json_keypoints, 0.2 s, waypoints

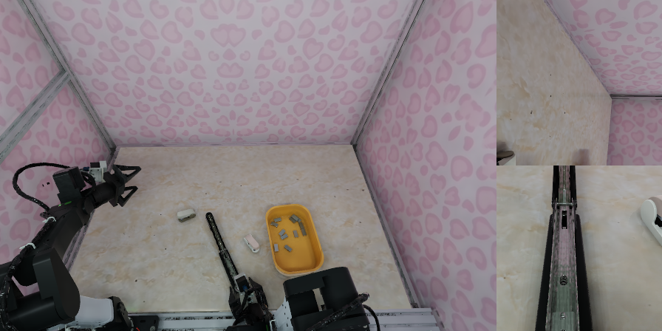R 115 -36 15, 84 35 -42, 40 -92 4, 63. L 393 306 218, 73 -58 -36, 14 -39 91, 93. Camera -116 -56 890, 64 -1 -77, -2 -100 0
{"right": {"points": [13.7, -77.9, 64.8, 98.1, 1.9, 13.4, 131.1, -74.7, 16.5]}, "left": {"points": [304.8, 375.5, 260.8, 400.8, 284.3, 269.2, 384.9, 328.2, 166.2]}}

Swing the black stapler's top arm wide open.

{"right": {"points": [-17.0, -83.4, 106.1, 69.1, -1.2, 61.6, 101.2, -78.2, 59.8]}, "left": {"points": [305.8, 376.6, 260.4, 401.1, 284.8, 270.5, 386.0, 327.9, 166.5]}}
